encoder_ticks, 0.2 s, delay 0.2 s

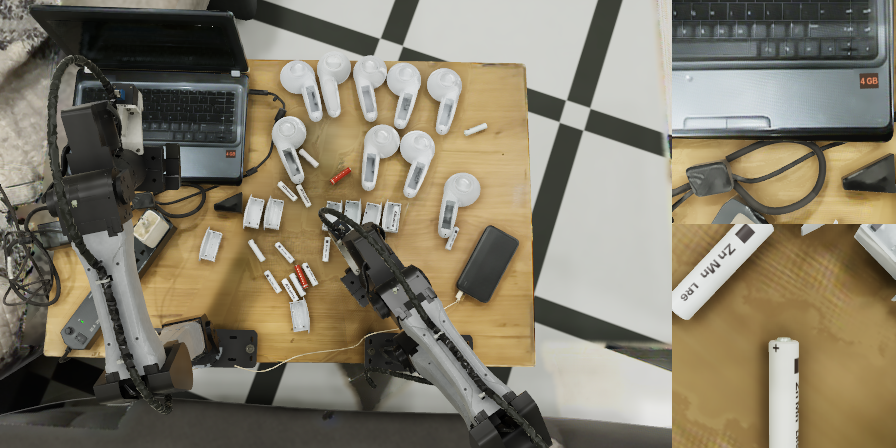R joints 35 49 29 -49 -2 -5, 148 -90 61, 27 23 -93, 65 -76 0, 25. L joints 13 77 99 -84 5 12, 277 248 306, 48 2 -88, -1 -100 -2, 93. Camera -17 -50 1263, 20 1 -98, 2 -100 0
2446,2608,2383,1486,2025,1990,25,2192,2925,3174,1095,2105,2186,93

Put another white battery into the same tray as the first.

2454,2620,2382,1484,2031,1996,26,2192,2925,3174,1096,2105,2186,93
